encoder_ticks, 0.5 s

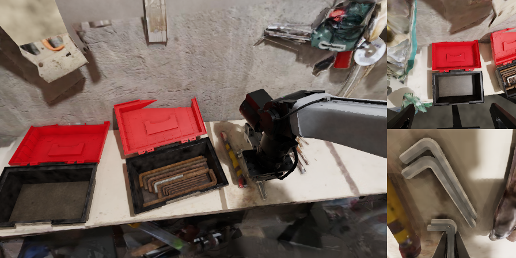R joints 23 109 69 -53 0 14, 294 -185 13, -5 -1 -100, 14 -99 0, 10. L joints 12 77 97 -83 7 11, 277 347 300, 47 -2 -88, -2 -100 2, 95. Camera 60 -13 555, 58 -1 -81, -2 -100 1
2305,3288,2834,1442,2043,2211,10,2185,2921,3151,1100,2129,2172,95

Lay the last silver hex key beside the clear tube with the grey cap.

2300,3276,2824,1454,2053,2206,25,2185,2921,3151,1100,2129,2172,95
